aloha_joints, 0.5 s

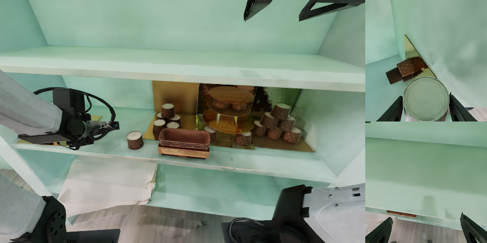R joints 47 61 105 -89 39 31, 194 -176 418, 83 -2 -55, -2 -100 2, 92. L joints 7 85 26 21 -16 87, 354 324 65, 72 38 -58, -58 -13 -81, 57. Camera -94 -4 402, 82 -6 -56, -6 -100 2
[0.125, 1.476, 0.456, 0.361, -0.284, 1.513, 0.62, 0.819, 1.061, 1.827, -1.558, 0.680, 0.544, 1.00]

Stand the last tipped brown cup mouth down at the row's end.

[0.215, 1.545, 0.428, 0.622, -0.078, 1.206, 0.60, 0.819, 1.061, 1.827, -1.558, 0.680, 0.544, 1.00]
